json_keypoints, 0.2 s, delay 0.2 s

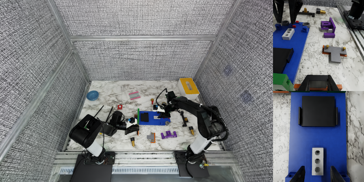R 294 -123 70, 1 54 -84, 100 -2 0, 39. L 189 51 67, 1 -94 -35, -100 -3 6, 25. Camera -138 52 897, 64 0 -77, 0 -100 -1
{"right": {"points": [293.3, -187.5, 170.8, 265.2, -122.3, 69.7, 323.7, -123.4, 69.7]}, "left": {"points": [188.8, 163.3, 109.2, 166.9, 50.1, 68.8, 212.0, 51.5, 65.9]}}

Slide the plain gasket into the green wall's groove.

{"right": {"points": [293.2, -187.6, 170.8, 264.9, -122.3, 69.7, 324.1, -123.6, 69.7]}, "left": {"points": [193.2, 155.8, 118.9, 180.9, 41.6, 82.7, 200.9, 41.3, 82.4]}}
